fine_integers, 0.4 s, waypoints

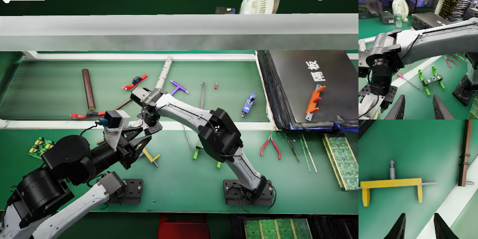R 229 170 75, -27 39 -88, 79 61 2, 40. L 142 115 325, 61 -69 -40, -66 -71 23, 39. Camera 3 5 773, 38 2 -92, 1 -100 -2
22883,16973,7452,-11763,-24166,-3290,3957,14215,11512,32525,21335,-6532,12473,3883

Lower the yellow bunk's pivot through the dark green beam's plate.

22578,18344,5933,-11129,-24150,-3061,3946,14305,11484,32482,21345,-6527,12502,3932
